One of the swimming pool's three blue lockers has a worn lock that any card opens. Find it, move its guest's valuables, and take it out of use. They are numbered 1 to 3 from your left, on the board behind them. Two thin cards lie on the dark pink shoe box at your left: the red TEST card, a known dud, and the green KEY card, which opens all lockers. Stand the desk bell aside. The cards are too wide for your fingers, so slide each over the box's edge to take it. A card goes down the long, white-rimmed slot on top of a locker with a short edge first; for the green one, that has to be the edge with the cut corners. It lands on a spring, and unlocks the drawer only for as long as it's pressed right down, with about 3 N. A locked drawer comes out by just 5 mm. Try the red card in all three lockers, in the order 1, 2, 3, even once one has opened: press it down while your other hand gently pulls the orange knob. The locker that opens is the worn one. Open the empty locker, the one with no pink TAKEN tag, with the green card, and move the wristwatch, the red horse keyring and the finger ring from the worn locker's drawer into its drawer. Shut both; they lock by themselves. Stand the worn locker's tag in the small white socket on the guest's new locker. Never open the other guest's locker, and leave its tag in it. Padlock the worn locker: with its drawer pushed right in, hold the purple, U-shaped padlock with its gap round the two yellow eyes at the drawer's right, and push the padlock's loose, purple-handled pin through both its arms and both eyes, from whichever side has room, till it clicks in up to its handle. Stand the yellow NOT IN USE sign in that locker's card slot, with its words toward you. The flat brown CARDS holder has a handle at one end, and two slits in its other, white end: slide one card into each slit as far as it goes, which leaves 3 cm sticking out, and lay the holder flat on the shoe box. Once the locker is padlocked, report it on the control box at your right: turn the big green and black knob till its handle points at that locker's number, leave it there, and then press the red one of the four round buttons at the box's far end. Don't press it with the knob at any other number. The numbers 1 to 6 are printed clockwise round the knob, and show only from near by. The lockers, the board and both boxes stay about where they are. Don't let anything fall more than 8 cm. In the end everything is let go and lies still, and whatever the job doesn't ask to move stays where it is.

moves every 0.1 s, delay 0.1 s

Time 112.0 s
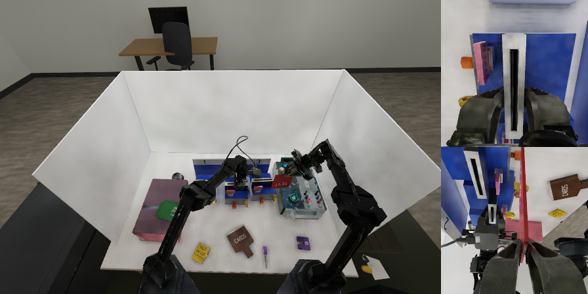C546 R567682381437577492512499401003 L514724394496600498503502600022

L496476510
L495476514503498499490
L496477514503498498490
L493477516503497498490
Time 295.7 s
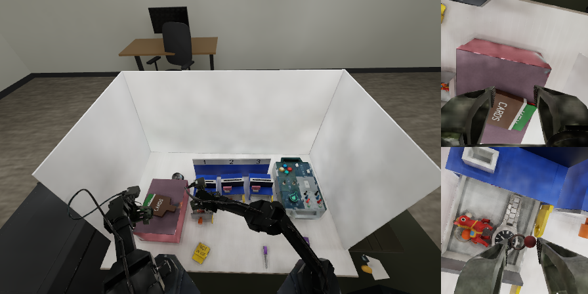C546 R474730372508593535595483525030 L407695332499600509401500484050

R468500511502500505490
R480500506501500503490
R490499503
R494508507
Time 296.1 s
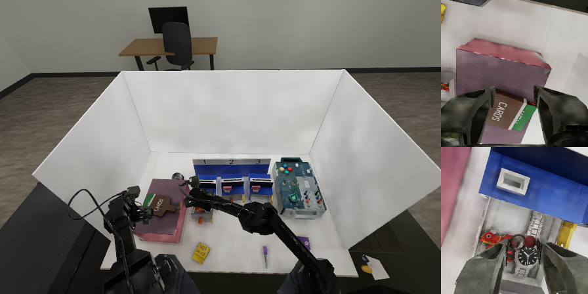C546 R467730375505593536596485525030 L407695332499600509401500484050

R494514510
R495516511
R497513512
R498512511
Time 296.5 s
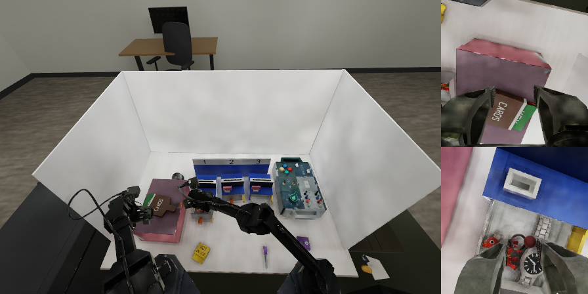C546 R466735376505593536595485526030 L407695332499600509401500484050

R499510511
R499509510
R499505508
R499503507
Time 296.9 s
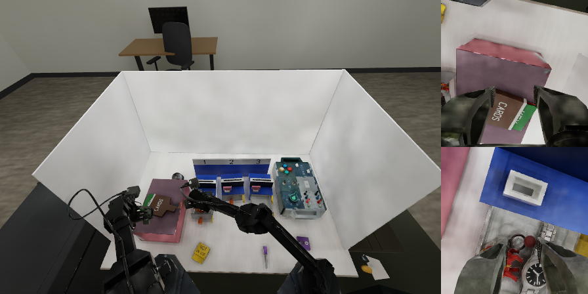C546 R466739377505593535596485526030 L407695332499600509401500484050

R499503507
R499505508
R499505508
R499504508
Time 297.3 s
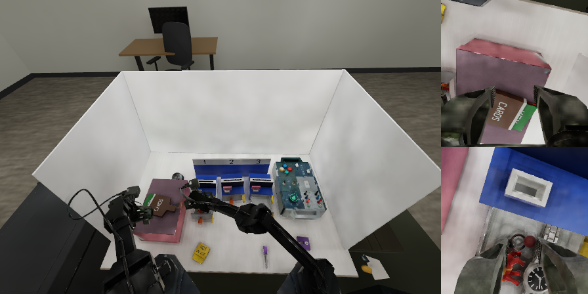C546 R465741377505593535595485526030 L407695332499600509401500484050

R499502508
R499501507
R499499506
R499498506
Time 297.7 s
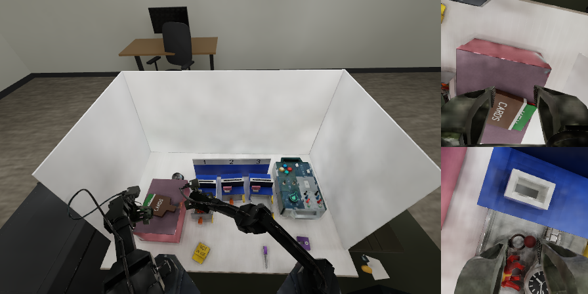C546 R465742378505593536595485526030 L407695332499600509401500484050

R499498506
R499498506
R499499506
R499499503
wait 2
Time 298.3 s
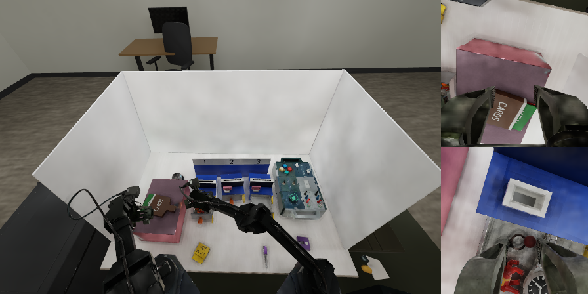C546 R465741379504593536596486525030 L407695332499600509401500484050

hold
R500500500500500500514
R500501500500500500507
hold
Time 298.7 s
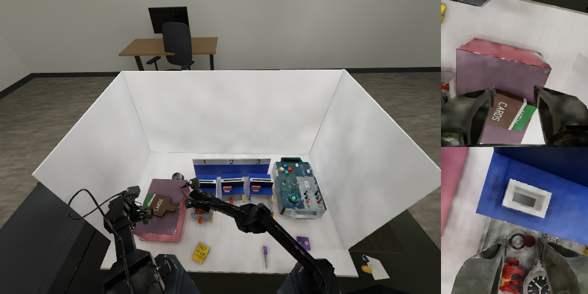C546 R465741379504593536596486525038 L407695332499600509401500484050

hold
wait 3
R500485497
R500471494
R499453489
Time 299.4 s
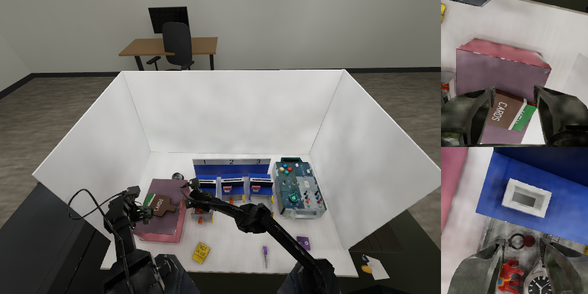C546 R466740379506593536596485525037 L407695332499600509401500484050

R498441484501501502500
R495454464501506504487
R495473446501511505487
R495488435501512506481
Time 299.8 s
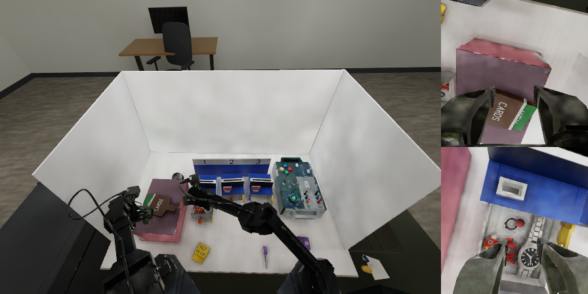C546 R466727371506593536598488515025 L407695332499600509401500484050

R495492432501512507487
R497493435502512508481
R499493437502512508487
R500494458501507505500
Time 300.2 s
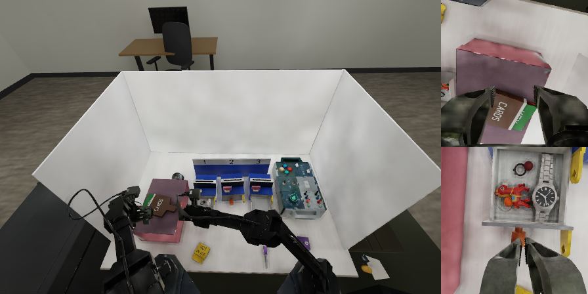C546 R464727351504593537600496499001 L407695332499600509401500484050

R502494480
R503494495
R504493500
R504494500
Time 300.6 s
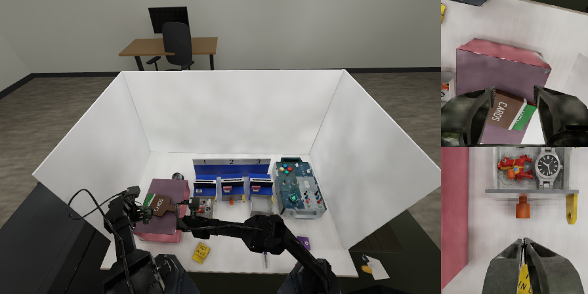C546 R463727343502593537600499496000 L407695332499600509401500484050

R504494500
R503495501
R502497500
hold
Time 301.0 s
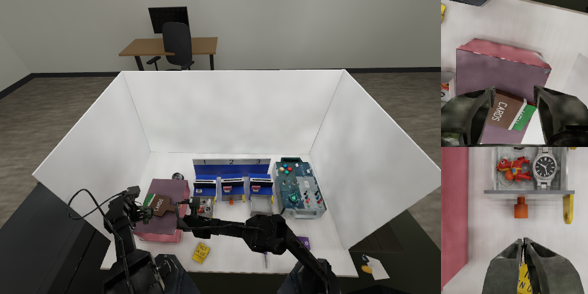C546 R463726343502593537600500496000 L407695332499600509401500484050

hold
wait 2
R499515500
R500531501
R501532500
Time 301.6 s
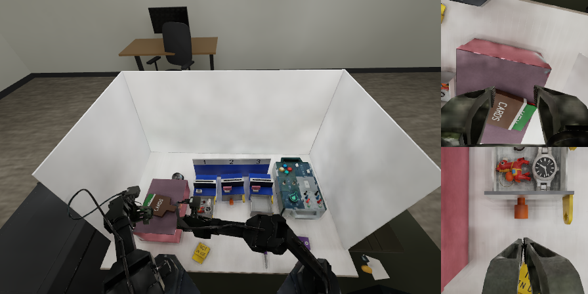C546 R463727343500593538600502495000 L407695332499600509401500484050

R503541500
R503547499
R504541499
R504527498
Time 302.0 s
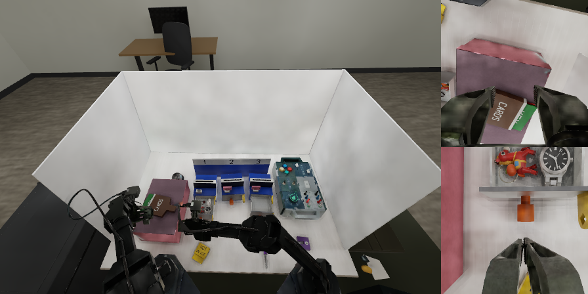C546 R462738343500593538600502496000 L407695332499600509401500484050

R504516499
R504513513
R505513529
R504511526
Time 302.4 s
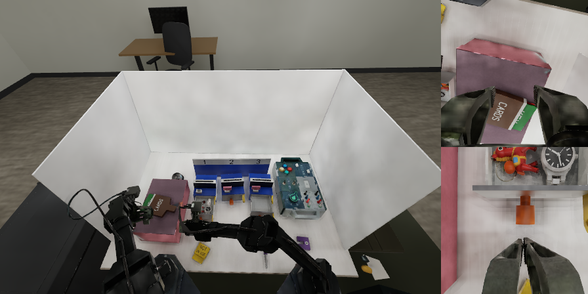C546 R463740347501593538600501496000 L407695332499600509401500484050

R502510529
R500509533
R500509525
R501508530
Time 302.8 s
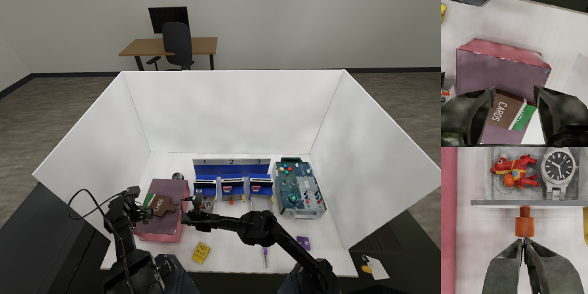C546 R464740356501593538600501496000 L407695332499600509401500484050

R501509529
R501508527
R502509525
R501509521
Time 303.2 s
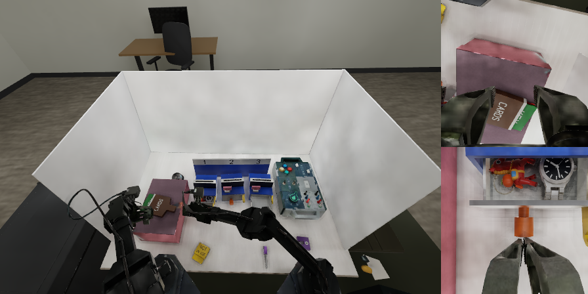C546 R464740366501593538600501496000 L407695332499600509401500484050

R500508518
R501508517
R501507516
R502508514
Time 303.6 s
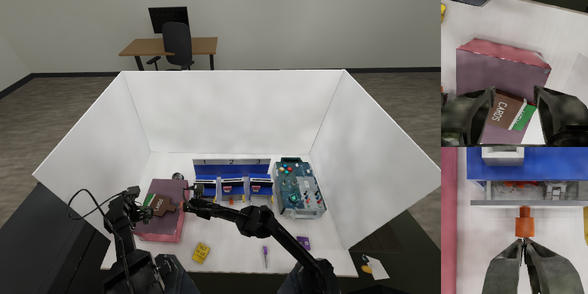C546 R464740370501593537600500496000 L407695332499600509401500484050

R502507513
R502507512
R502507511
R501508509
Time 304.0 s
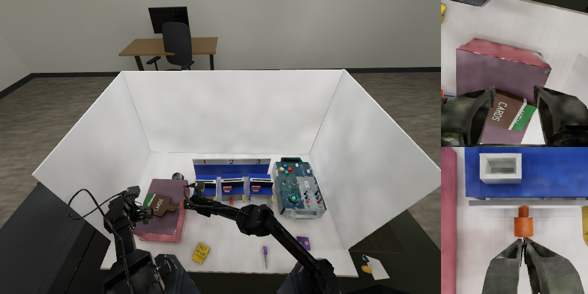C546 R464740373502593538600500495000 L407695332499600509401500484050

R500508508
R500507508
R502507508
R502506508
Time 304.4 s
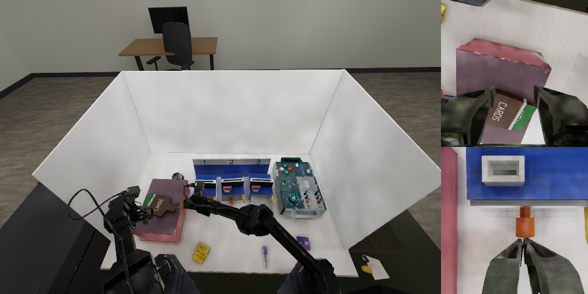C546 R464740373502593537600500496000 L407695332499600509401500484050

R503507508
R502506508
R502504508
R504503507
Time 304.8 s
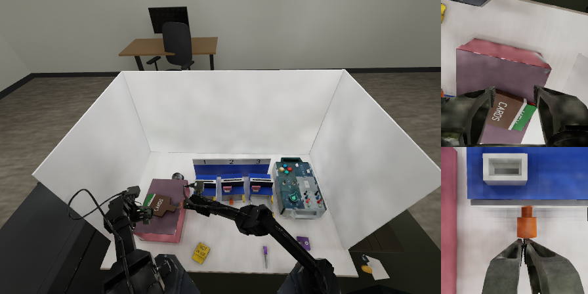C546 R463741373502593537600500496000 L407695332499600509401500484050

R504502507
R503502507
R503502507
R504501507
R504501507
R504501507
R504501507
R505501507
R504500507
R504500507
R504500507
R505486496
R506474485
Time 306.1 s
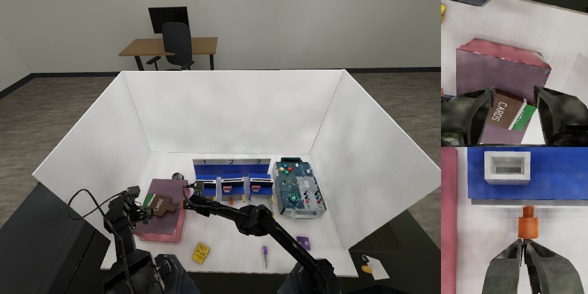C546 R464742373502593537600499497000 L407695332499600509401500484050

R517464470
R523460455
R532468449498499501500
R538475448496497501500
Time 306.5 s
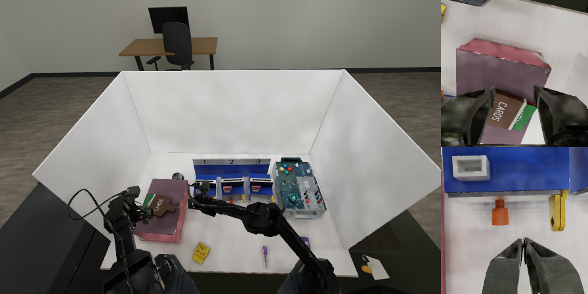C546 R474732366504593537600499493000 L407695332499600509401500484050

R548484456494498501500
R555491465492499501500
R561496471490500501500
R565498475490501500500
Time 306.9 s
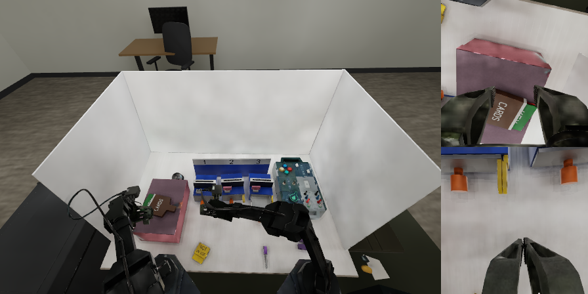C546 R493727357502595531600500494000 L407695332499600509401500484050

R564498475490501500500
R563499473490500500500
R562500473489500501500
R563501472489501501500
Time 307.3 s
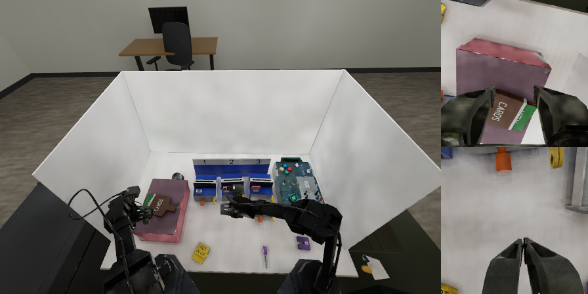C546 R516726353501598521600500494000 L407695332499600509401500484050

R563502473489502500500
R561502473489501500500
R546516476490501500500
R531529478492501500500
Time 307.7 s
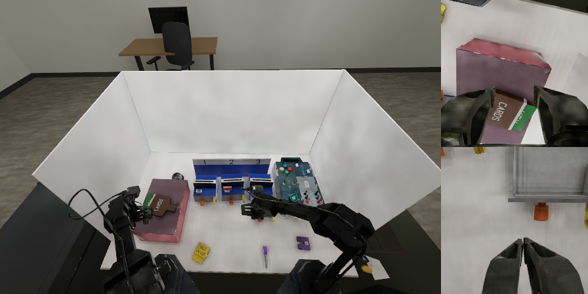C546 R539726349501599512600500492000 L407695332499600509401500484050

R514544480494500500500
R504556482495499499500
R500542482495499499500
R500523482495499499500
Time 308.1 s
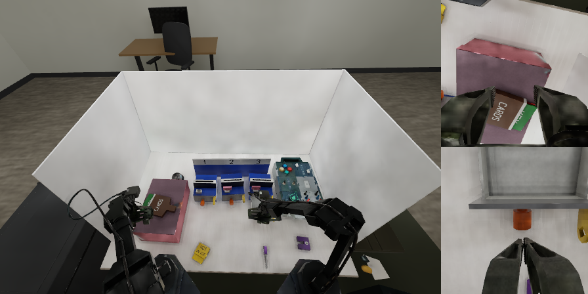C546 R542739348500599511600501492000 L407695332499600509401500484050

R500511497496499499500
R502509511496499498500
R501508523496500499500
R499506527496500499500
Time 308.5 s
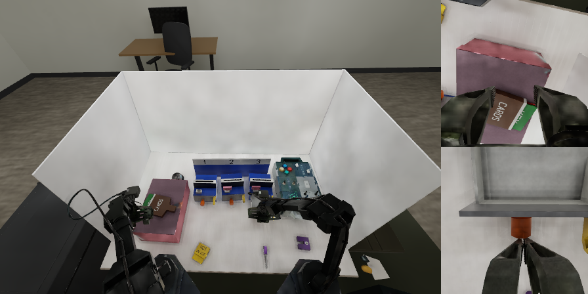C546 R543741354500599510600500493000 L407695332499600509401500484050

R498506528496500499500
R497506528497500500500
R496506527497500500500
R495505525
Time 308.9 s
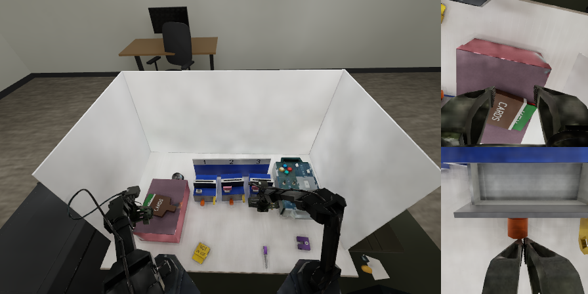C546 R545741368501600510600500492000 L407695332499600509401500484050

R494505518497500500500
R494505513
R492505503497499501500
R492504502
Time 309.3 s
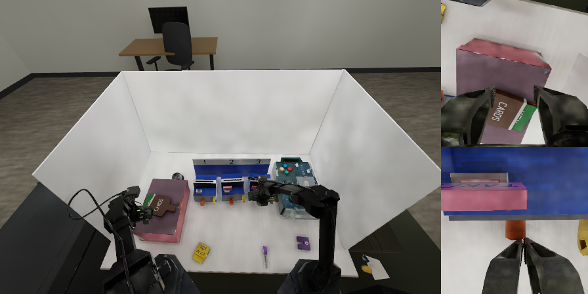C546 R546741373502600507600498492000 L407695332499600509401500484050

R492503502
R492503502
R492503502
R492503502
R492503502
R492503502
R492503502
R492503502
R492503502
R492502502
R492503502
R492502503
R492503502
R492503502
R492502502
R492502502
R492493493
R492484484
R491473484505500501514
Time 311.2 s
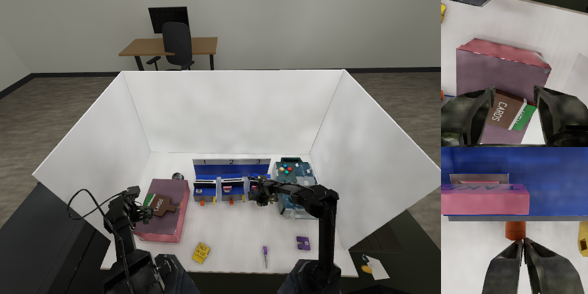C546 R546739373501600508600499492000 L407695332499600509401500484050

R489468485508499500509
R487473491512498499518
R485477495516497499512
R485480498518497499521
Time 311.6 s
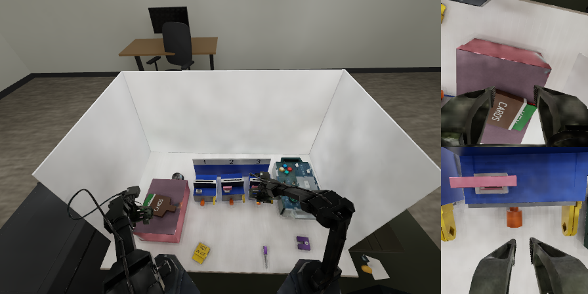C546 R546728375503597524599500489020 L407695332499600509401500484050

R485481499519496499515
R485482500519496498522
R486482500519496498516
R487486501517495498522
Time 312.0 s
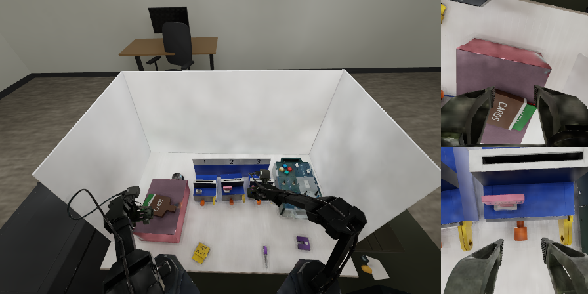C546 R544720379505588548599501488048 L407695332499600509401500484050

R487489502515495497515
R489496505510495497508
R490501508506495498500
R492508512502497498500
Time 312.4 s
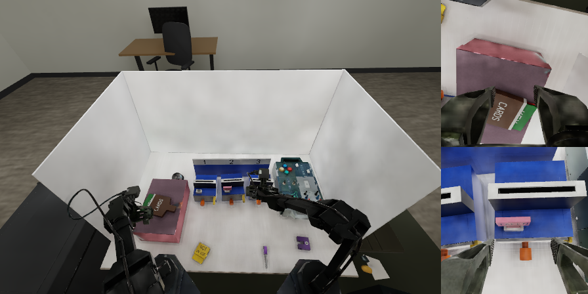C546 R542715384505578562600501491063 L407695332499600509401500484050

R493513515
R495512508
R494510500
R493508494
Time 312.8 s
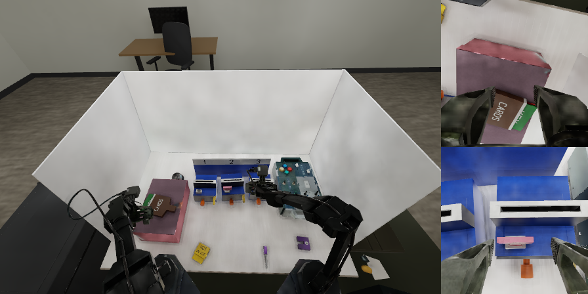C546 R542716390505577563600500491063 L407695332499600509401500484050

R492508493497498500500
R492508492497498500500
R493508492
R494506493
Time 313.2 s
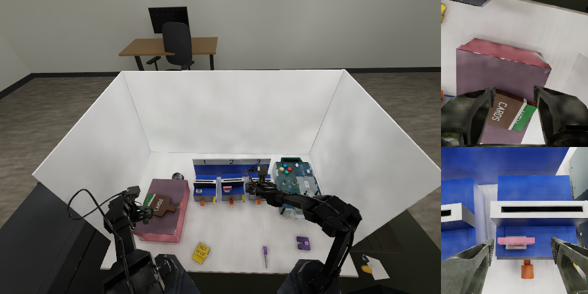C546 R542717390505578562600501492063 L407695332499600509401500484050

R495505494
R496503496
R499502497
R500502497
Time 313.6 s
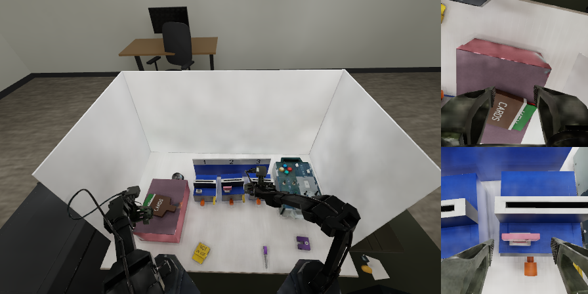C546 R540718389504578562600501492063 L407695332499600509401500484050

R500502498
R501502498
hold
hold
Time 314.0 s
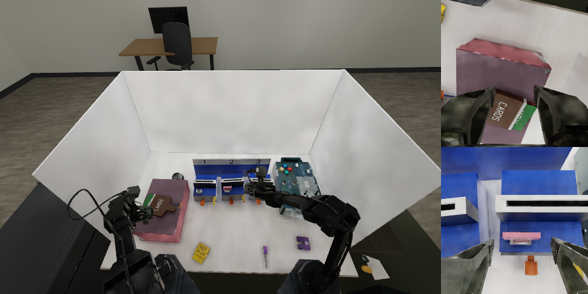C546 R540718388504579562600501493063 L407695332499600509401500484050

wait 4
R500505504
R500510508
R500512511
R499509514
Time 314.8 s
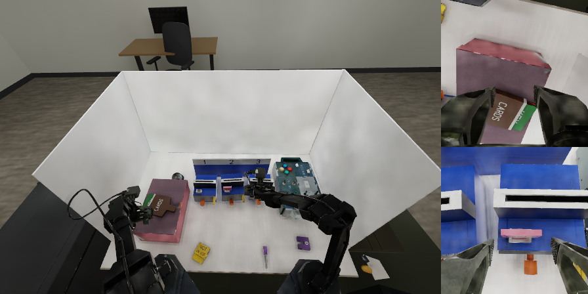C546 R540722388504579561600499494063 L407695332499600509401500484050

R500504513
R500499510
R499496507
R500495507502502501500
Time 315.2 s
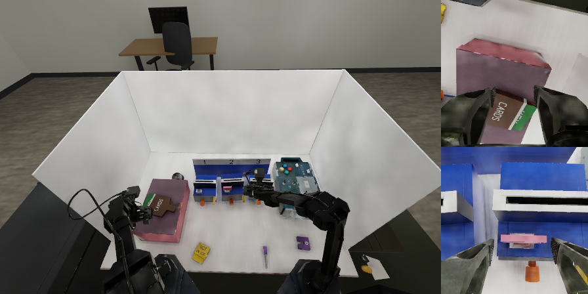C546 R540725390504580560600499494063 L407695332499600509401500484050

R500495506502502501500
R500496505
R500497503501501500471
R501498502501500500471
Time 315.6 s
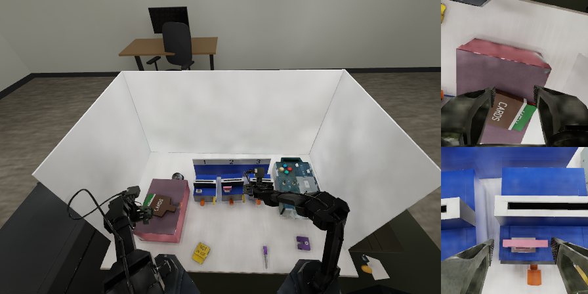C546 R540723392504579562600500493051 L407695332499600509401500484050

R501500500500500500483
R500500500500500500489
R500499500500500500489
R501500500500500500489
R499490500
R500481500
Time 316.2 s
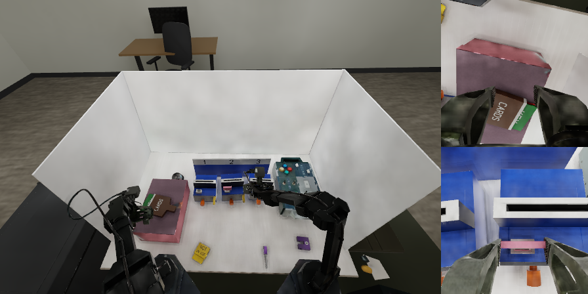C546 R540723392505579561600500493045 L407695332499600509401500484050

R490475491
R479474482
R475477478
R465486481
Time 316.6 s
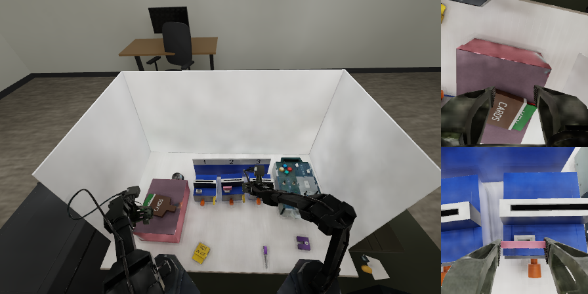C546 R536716388505579562600500491045 L407695332499600509401500484050

R461492486
R458495492
R456499493
R455500493
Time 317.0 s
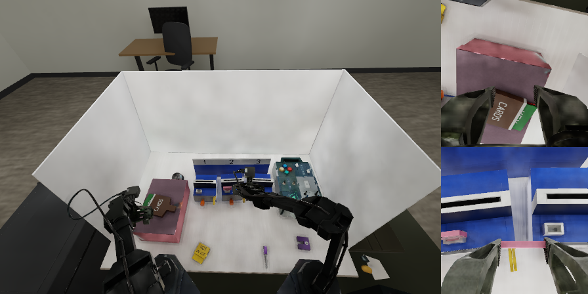C546 R525714385505578562600500492045 L407695332499600509401500484050

R456501493
R455500494
R456500495
R457500494
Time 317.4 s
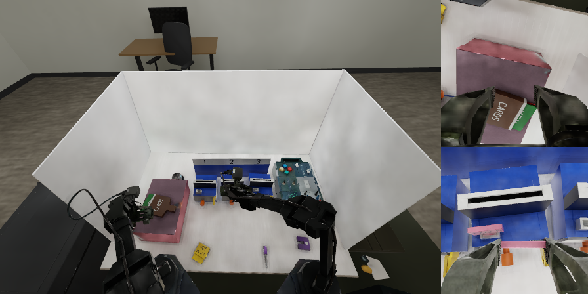C546 R509715385505578562600500492045 L407695332499600509401500484050

R456499495500498500490
R455498497
R454498497
R469498497
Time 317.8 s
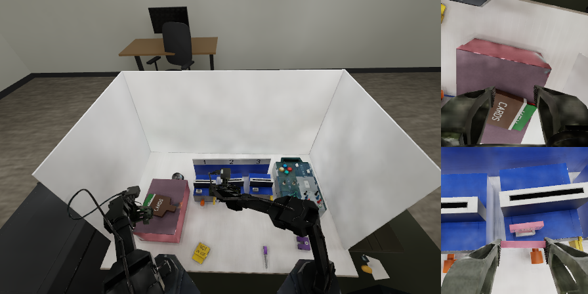C546 R496715385505578562600500492045 L407695332499600509401500484050

R468498497
R462497499
R456496499500498500490
R453496499
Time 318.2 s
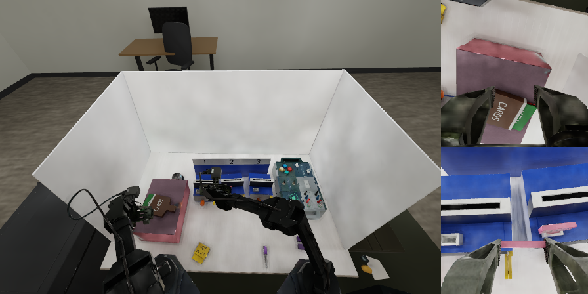C546 R484715386505578562600499492045 L407695332499600509401500484050

R453496499500497501490
R457496500
R468494498
R474496501
